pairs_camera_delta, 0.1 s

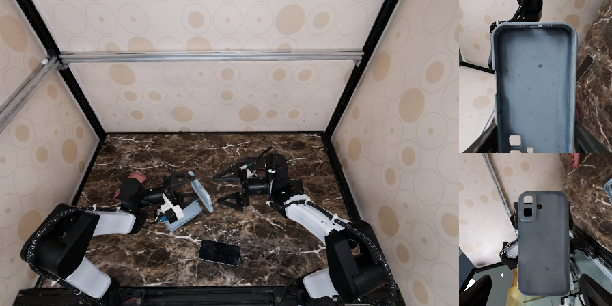R -30 112 745, -99 10 4, 10 81 57, 95. L -114 112 782, 98 -20 7, 12 79 60, 74. Camera 900, 1 -64 -77

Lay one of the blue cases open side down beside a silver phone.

R: position x=+0 y=+0 z=+0 rotation rx=+0.0 ry=-0.1 rz=-0.1 | L: position x=+0 y=+0 z=+2 rotation rx=-0.6 ry=-0.4 rz=-0.3 grip=-18
